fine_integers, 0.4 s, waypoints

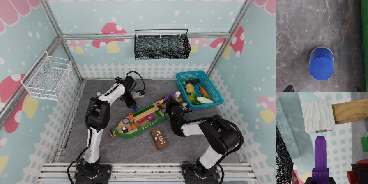R 412 -169 163, 100 -1 -9, -9 17 -98, 16. L 426 92 76, 9 -25 -96, -94 -34 0, 65. Camera -118 47 886, 63 0 -78, 0 -100 0
41166,-16935,16315,-11413,13597,-10531,1630,42568,9226,7580,24329,-17044,3301,6470

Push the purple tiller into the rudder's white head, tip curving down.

41004,-17032,16118,-11468,13619,-10531,0,42568,9227,7578,24349,-17030,3316,6476
